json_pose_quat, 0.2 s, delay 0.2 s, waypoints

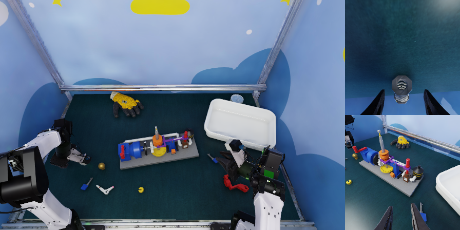R 231 -247 197, 66 65 -37, 70 -71 -1, 24. L 297 439 41, 4 34 -94, -99 16 2, 55. Camera -125 -58 883, 64 -1 -77, -1 -100 0
{"right": {"position": [0.231, -0.247, 0.197], "rotation": [0.215, -0.766, -0.313, -0.518], "gripper": 0.024}, "left": {"position": [0.297, 0.439, 0.041], "rotation": [0.127, -0.638, 0.750, 0.121], "gripper": 0.055}}

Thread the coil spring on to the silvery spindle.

{"right": {"rotation": [0.219, -0.766, -0.311, -0.519], "gripper": 0.025}, "left": {"position": [0.301, 0.445, 0.025], "rotation": [0.130, -0.635, 0.753, 0.115]}}
